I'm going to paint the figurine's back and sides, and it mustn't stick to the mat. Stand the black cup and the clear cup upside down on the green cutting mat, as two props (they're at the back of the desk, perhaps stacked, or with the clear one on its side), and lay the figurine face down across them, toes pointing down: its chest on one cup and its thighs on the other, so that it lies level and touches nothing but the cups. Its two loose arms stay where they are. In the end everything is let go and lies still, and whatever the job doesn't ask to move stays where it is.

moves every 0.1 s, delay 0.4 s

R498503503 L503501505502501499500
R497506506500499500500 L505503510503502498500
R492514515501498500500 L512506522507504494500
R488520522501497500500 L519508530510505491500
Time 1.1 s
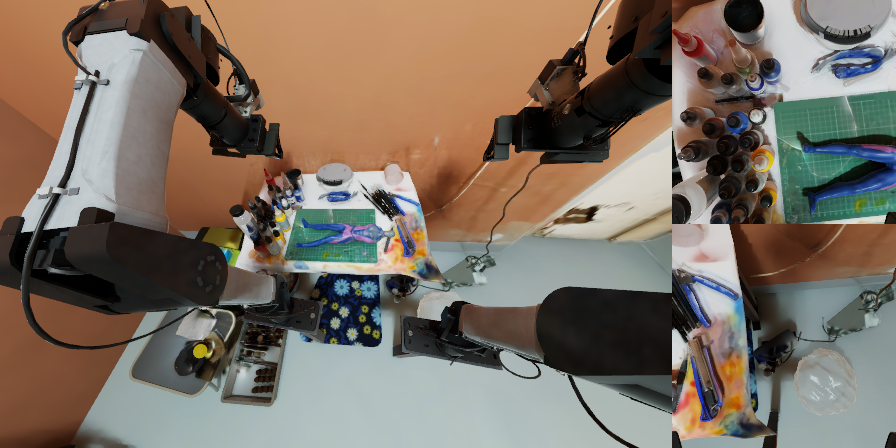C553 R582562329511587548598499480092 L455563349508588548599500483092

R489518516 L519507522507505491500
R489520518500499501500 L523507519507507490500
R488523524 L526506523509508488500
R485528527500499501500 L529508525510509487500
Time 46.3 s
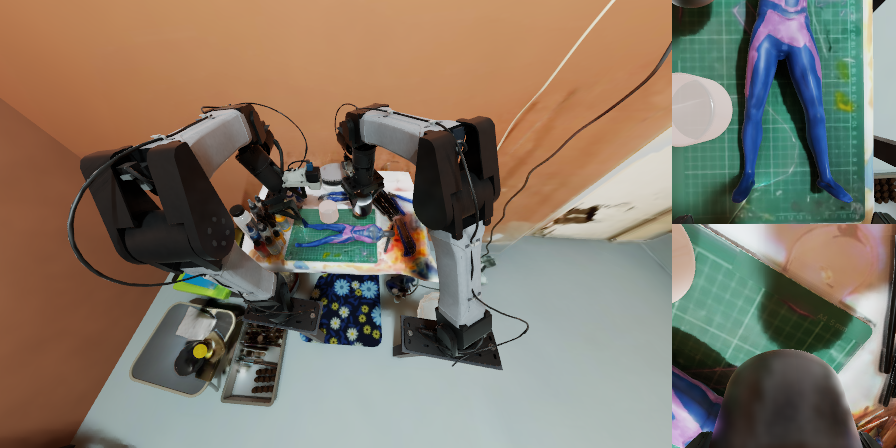C553 R515615355500600499590501543062 L471600338541591494492497400080

L501497500
L501498500
L501498500
L501498500
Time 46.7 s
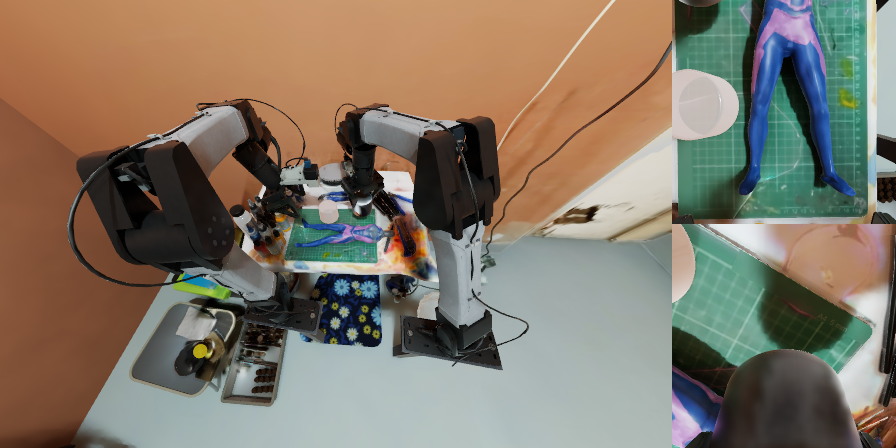C553 R515615355500600499590501543062 L470598339541591495492499400080

L501498500
hold
hold
hold
hold
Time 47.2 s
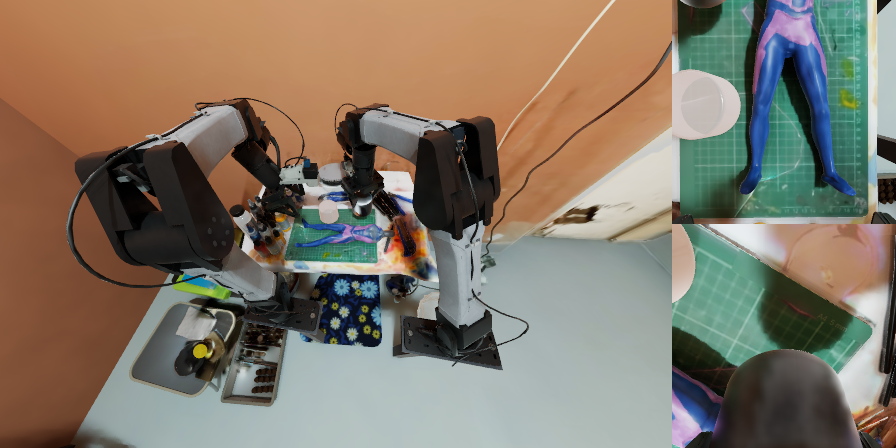C553 R515615355500600499590501543061 L470598339542591496492499400080

R500504500
R500508500
R501517501
R500523504
R501526504
R502526504
R502521504
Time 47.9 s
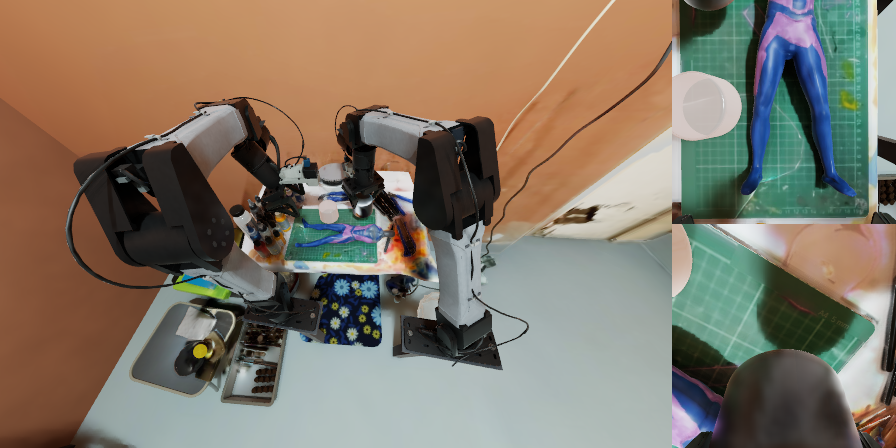C553 R515616354500600498590501543061 L470597339542591496492500400080

R501517504
R501512503
R501508504
R501505503500499500516
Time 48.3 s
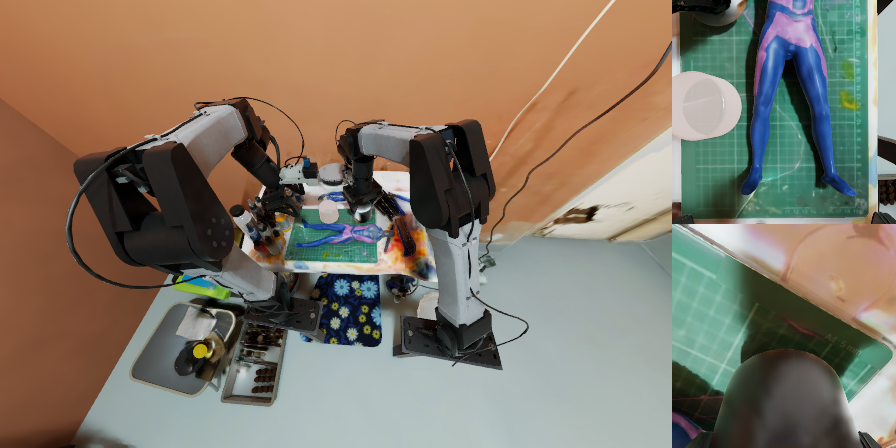C553 R515625355500600497590501543061 L470597339542591496492500400080

R501503503501499500516
R501502503501499500510
R501501504
R501501504
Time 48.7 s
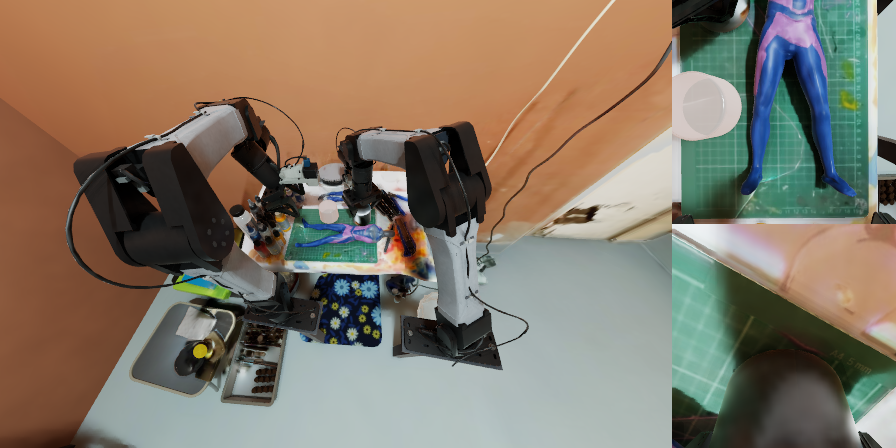C553 R515628355501600497590501543064 L470597339542591496492500400080

R501500503
R501494502
R501488501
R501475502
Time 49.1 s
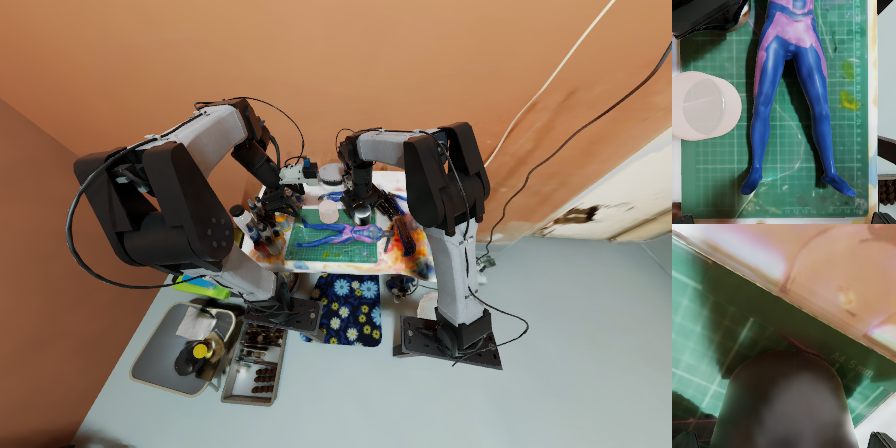C553 R515629355501600497590501543077 L470597339542591496492500400080

R500462504
R498460508504501502500
R499464508505501503500
R502471506505504507500
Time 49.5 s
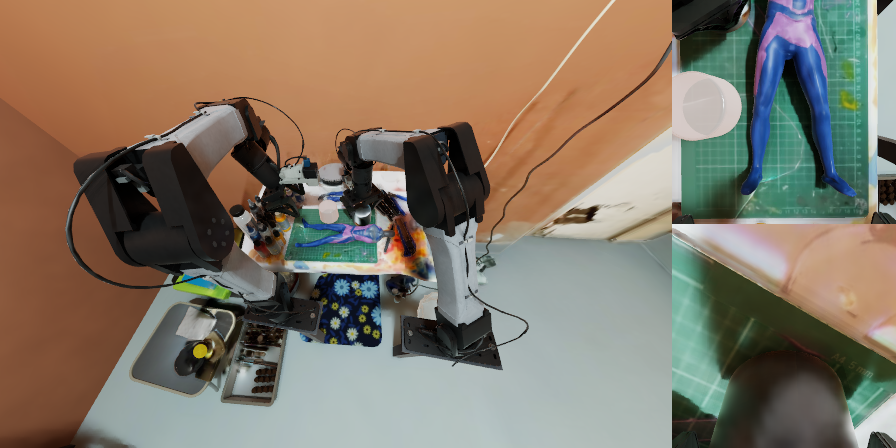C553 R515628354501600496590501544077 L470597339542591496492500400080

R504474505507507511500
R508472502509510517511
R509469499510512522511
R511467496509514524505 L502501499
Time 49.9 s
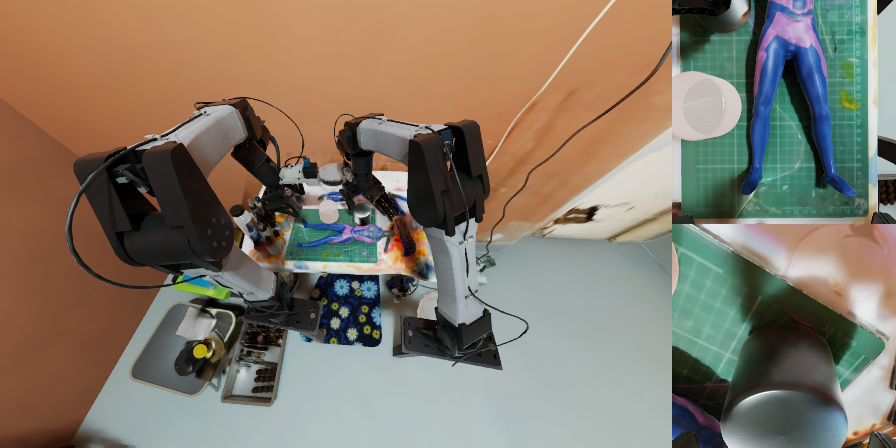C553 R515621355501600495590501544077 L470597339542591496492500400080

R511468495508514525500 L504503499
R509469494508514526500 L510506498
R508470493508513527500 L515510497
R508469493507513527500 L523516494
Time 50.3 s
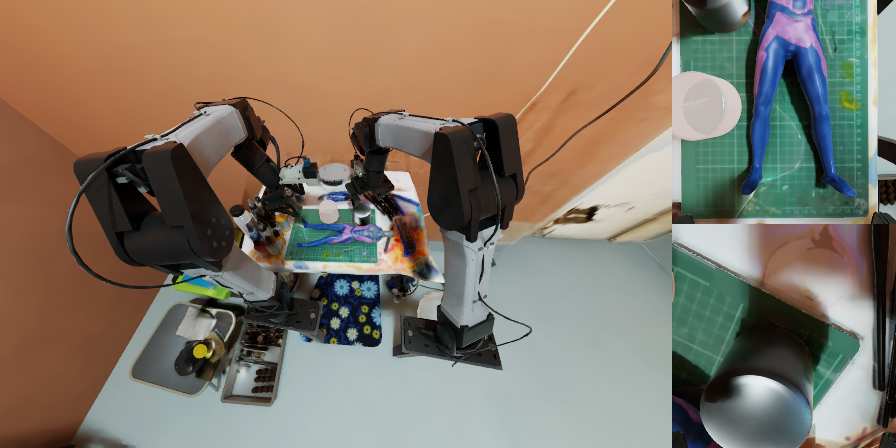C553 R519617357488599504593510536087 L470597339542591496492500400080

R508468493507513527500 L528522491496499500500
R508468494507513527500 L531524489495498500500
R507469493507513527500 L531524488494497500500
R507469494508512528500 L530523488494496500500
